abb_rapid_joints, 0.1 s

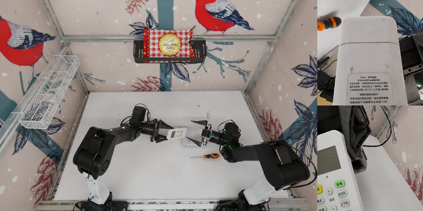R joints 13 94 26 61 -54 -37, 320 -95 163, 39 92 -6, 80 -31 52, 82. L joints -22 105 55 13 69 -90, 311 10 148, -9 -97 -22, 56 -23 80, 54. Camera -126 70 885, 64 -1 -77, -1 -100 0
T_ROB_R: MoveAbsJ [13.1,93.7,26.4,60.6,-53.7,-37.1], vmax, fine, tool0;
T_ROB_R: g_MoveTo 81.5;
T_ROB_L: MoveAbsJ [-21.9,105.2,55.1,13.2,69.2,-90.3], vmax, fine, tool0;
T_ROB_L: g_MoveTo 54.4;

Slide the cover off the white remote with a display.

T_ROB_R: MoveAbsJ [11.8,88.4,26.1,49.7,-52.6,-32.0], vmax, fine, tool0;
T_ROB_R: g_MoveTo 82.4;
T_ROB_L: MoveAbsJ [-23.7,104.6,55.3,10.4,68.0,-81.2], vmax, fine, tool0;
T_ROB_L: g_MoveTo 42.3;
